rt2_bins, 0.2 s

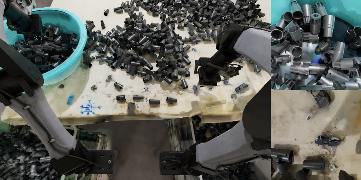R 331 -272 75, 7 4 -100, -100 1 -7, 66. L 508 439 173, 43 18 -89, 9 -98 -15, 39. Camera 52 2 563, 42 1 -91, 1 -100 -1

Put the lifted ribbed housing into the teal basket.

0 128 128 128 128 128 128 71 128 128 128 128 128 128 255
